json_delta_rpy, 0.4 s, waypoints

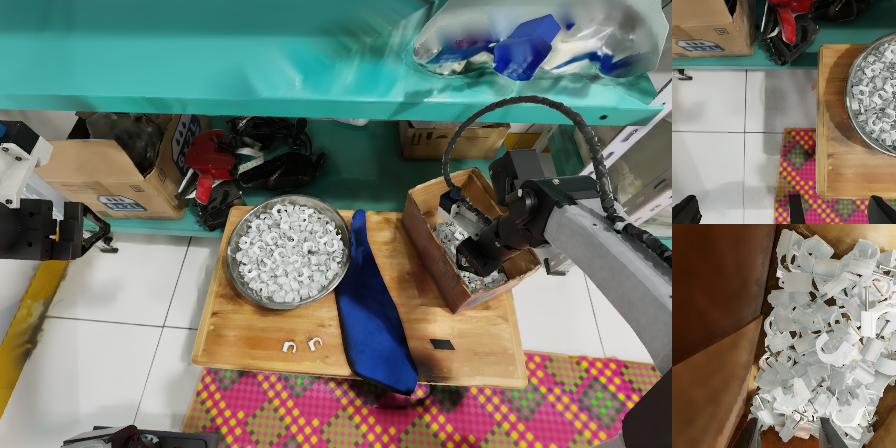R 350 -230 82, 7 18 -98, 63 -77 -10, 35. L 280 349 294, 46 -1 -89, -1 -100 1, 93. Camera 97 -21 686, 46 5 -89, 6 -100 -3

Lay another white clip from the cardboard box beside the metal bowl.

{"right": {"position": {"x": 1.1, "y": -7.7, "z": 4.1}, "rotation": {"roll": -3.1, "pitch": -1.3, "yaw": -8.4}}, "left": {"position": {"x": -0.1, "y": -0.1, "z": 0.0}}}
